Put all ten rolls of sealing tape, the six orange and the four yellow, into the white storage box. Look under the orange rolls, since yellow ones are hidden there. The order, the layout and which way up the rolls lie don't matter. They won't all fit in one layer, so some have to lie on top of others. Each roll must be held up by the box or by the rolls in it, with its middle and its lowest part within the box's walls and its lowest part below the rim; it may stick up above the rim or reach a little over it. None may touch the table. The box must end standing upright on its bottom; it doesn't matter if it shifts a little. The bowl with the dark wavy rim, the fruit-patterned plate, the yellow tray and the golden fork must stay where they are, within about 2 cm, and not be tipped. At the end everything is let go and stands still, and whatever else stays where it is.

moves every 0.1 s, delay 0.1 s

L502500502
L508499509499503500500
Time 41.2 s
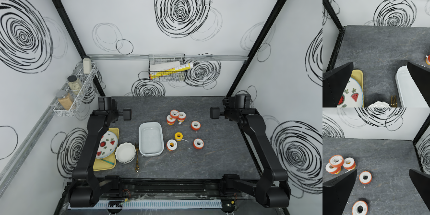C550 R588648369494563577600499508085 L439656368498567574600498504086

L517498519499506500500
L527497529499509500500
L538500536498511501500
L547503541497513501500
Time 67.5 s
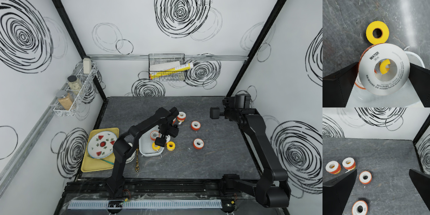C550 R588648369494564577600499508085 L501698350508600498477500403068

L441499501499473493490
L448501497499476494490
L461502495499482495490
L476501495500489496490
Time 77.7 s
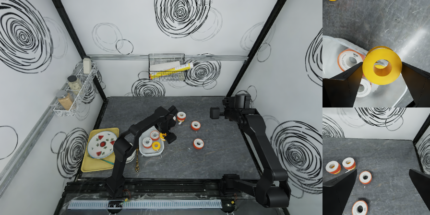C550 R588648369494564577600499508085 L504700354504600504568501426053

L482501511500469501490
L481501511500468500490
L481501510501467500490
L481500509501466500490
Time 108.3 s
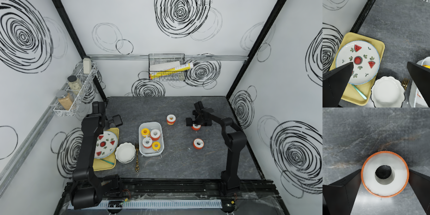C550 R569719388498596526600501504067 L423667350477585548590500543085

R500492500
R500484499
R491471496500496500490
R483462493501493500490
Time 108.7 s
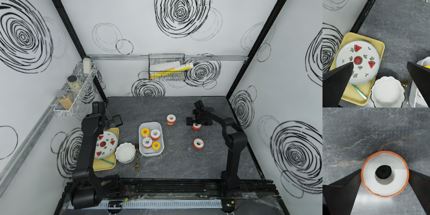C550 R568714387498597526600500505067 L423667350477585548590500543085

R470458487501488500490
R461459483501484500490
R474475489501489501490
R492491497500496501490
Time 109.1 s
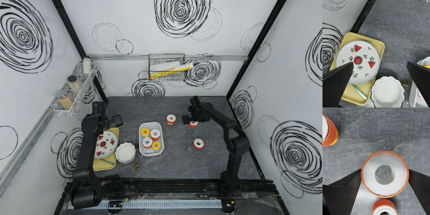C550 R556699382493596527597501523067 L423667350477585548590500543085

R502500501
hold
hold
hold
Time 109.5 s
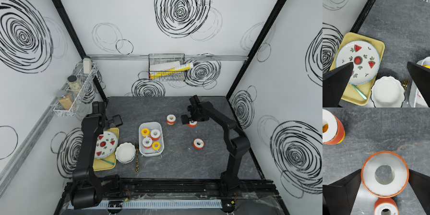C550 R557699382493596526598501522067 L423667350477585548590500543085

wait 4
R490499500501496500490
R464498499501484500490
R430497494501469500490
R401496485501456501490
R383497470502449501490
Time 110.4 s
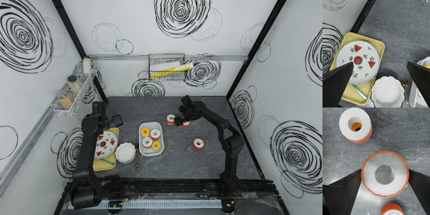C550 R532698380483596523583501556067 L423667350477585548590500543085

R379498453502446502490
R385500439503446503490
R403501433503452503490
R427502440503462503490
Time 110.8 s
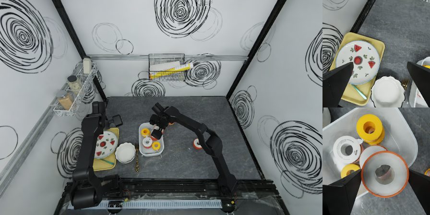C550 R487698356467594507523500597067 L423667350477585548590500543085

R457501459501477502490
R484500484501491501490
R498501498
hold
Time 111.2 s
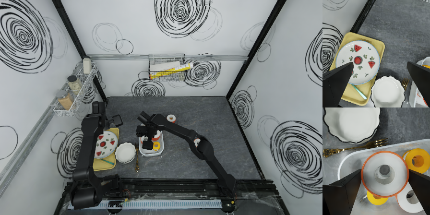C550 R477699346464593502503499600067 L423667350477585548590500543085

hold
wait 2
R500504501
R501509503
R501512502
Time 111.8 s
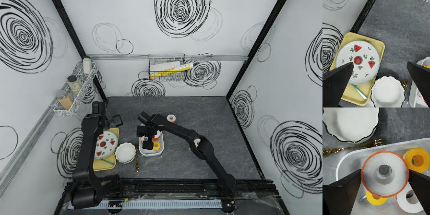C550 R477700347464593502503499600067 L423667350477585548590500543085

R500512502
R499513501
R499513500
R500509500
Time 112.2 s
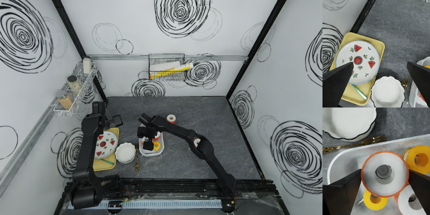C550 R477705347464593502504499600067 L423667350477585548590500543085

R500507500
R500503500500500500514
R500502500500499500513
R500501500500499500510
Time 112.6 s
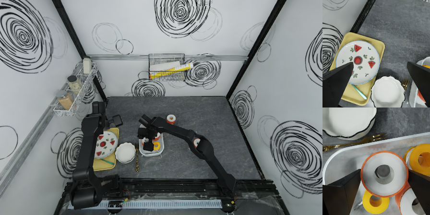C550 R477707347464593502503499600083 L423667350477585548590500543085

hold
hold
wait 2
R500492499
R501484500
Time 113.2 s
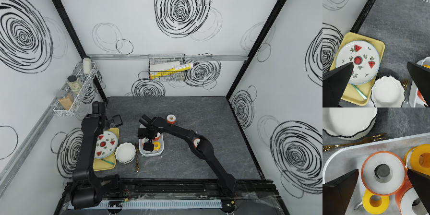C550 R477706347464593502503499600079 L423667350477585548590500543085

R514472514500507500506
R527465528500514501506
R520477522500510501505
R506492508500504501500
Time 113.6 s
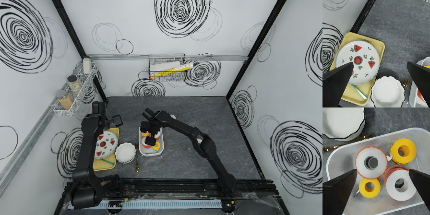C550 R484695355464593507516499599084 L423667350477585548590500543085

R499501498
hold
hold
hold
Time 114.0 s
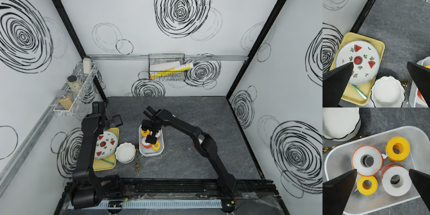C550 R484696354464593506515500599084 L423667350477585548590500543085

hold
R508502515500505500500
R531507551501520502500
R562514588501537504500
R587518602502546505500
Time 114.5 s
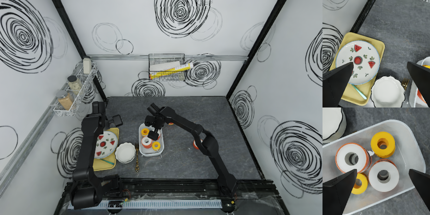C550 R495698372464592516539500592084 L423667350477585548590500543085

R590515588502543504500
R565510556502529503500
R528504522501512502500
R504501503
